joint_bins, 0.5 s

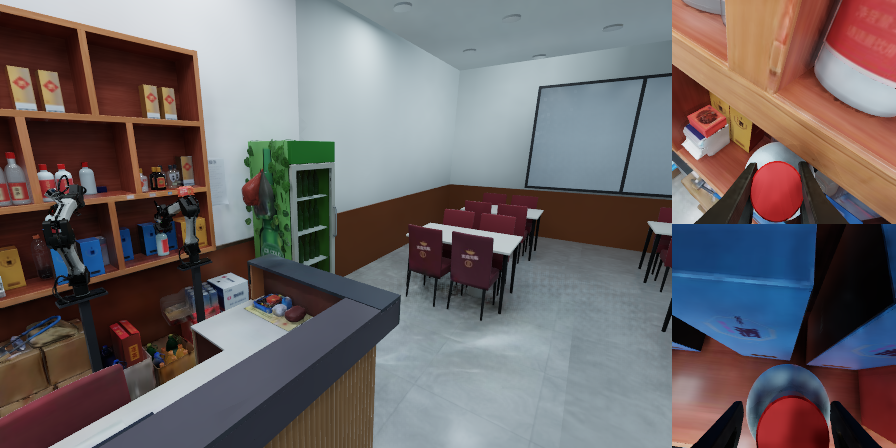R joints 5 81 59 -24 0 0, 395 -274 174, 69 6 -72, 9 -100 0, 63. L joints -30 63 90 -55 -55 -39, 280 309 441, 84 47 -28, 53 -81 24, 31. Camera -2008 660 786, 61 -76 -24, -78 -62 0

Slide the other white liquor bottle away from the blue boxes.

128 128 128 128 127 127 167 130 131 126 125 130 126 0
